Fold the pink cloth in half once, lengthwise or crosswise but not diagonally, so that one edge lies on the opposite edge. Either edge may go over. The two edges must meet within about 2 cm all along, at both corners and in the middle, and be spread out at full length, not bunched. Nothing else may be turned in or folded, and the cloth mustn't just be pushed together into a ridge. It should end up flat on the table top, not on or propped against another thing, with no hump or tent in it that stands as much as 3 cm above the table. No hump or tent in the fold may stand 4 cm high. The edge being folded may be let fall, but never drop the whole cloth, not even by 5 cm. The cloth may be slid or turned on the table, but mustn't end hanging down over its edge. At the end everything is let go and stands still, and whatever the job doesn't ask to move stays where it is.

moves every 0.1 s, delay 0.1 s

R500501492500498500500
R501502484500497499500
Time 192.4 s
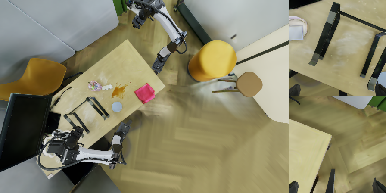C587 R487707395458587526551499586092 L381708198460589521548501588092

R503504463500492498494
R505504446501489498494
R509506431501487498491
R511509425501486497494
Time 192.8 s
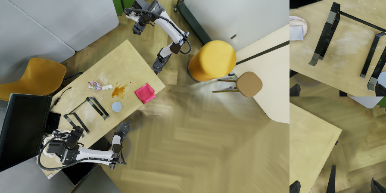C587 R487709380457588519538499593085 L381708198460589521548501588092

R513513424501488496491
R512515426501490496494
R513518429501492496491
R513519431501494497494
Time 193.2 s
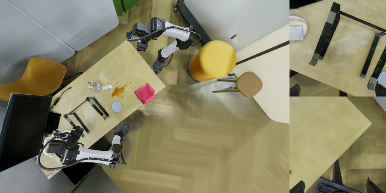C587 R490714350459591507509497600074 L381708198460589521548501588092

R513521432501495498491
R512523431501495498494
R512526431501494498491
R513527430500493498494
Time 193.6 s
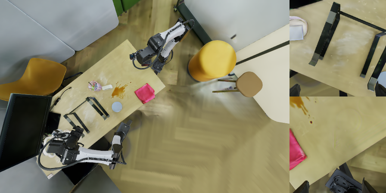C587 R496722323464593500488495599063 L381708198460589521548501588092

R516530431500492498491
R518533431500490498494
R520537432500488497491
R523540434500487497494
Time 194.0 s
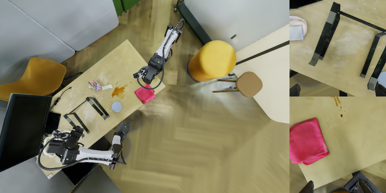C587 R502732297468595494471496596052 L381708198460589521548501588092

R526543438501485496491
R529544441501485495494
R527541451501486495494
R525536461502487495500
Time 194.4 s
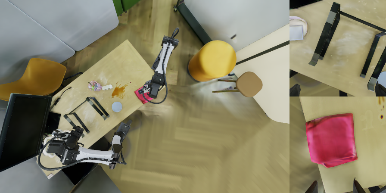C587 R510747274473596488455498589041 L381708198460589521548501588092

R519525475502491497500
R514517483501493498500
R507507490499496499500
R503503494499497500500
